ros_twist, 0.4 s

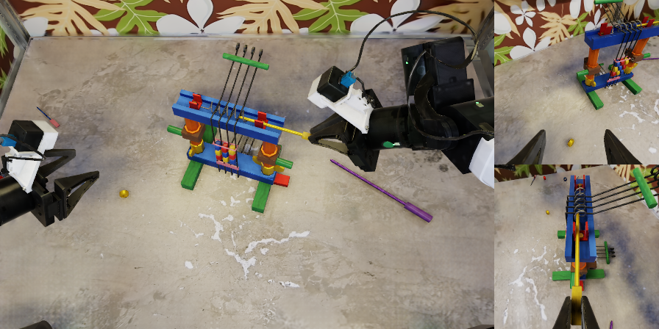R 318 -106 211, 27 75 -60, 94 -33 0, 9. L 278 264 186, 68 -60 -42, -66 -75 1, 57. Camera -6 -5 720, 48 1 -88, 1 -100 -1

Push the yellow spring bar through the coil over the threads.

right_twist: {linear: {x: -0.007, y: 0.003, z: -0.003}, angular: {x: 0.00, y: 0.00, z: 0.00}}
right_gripper: {position: 0.000}
left_twist: {linear: {x: 0.000, y: 0.000, z: 0.000}, angular: {x: 0.00, y: 0.00, z: 0.00}}
left_gripper: {position: 0.057}
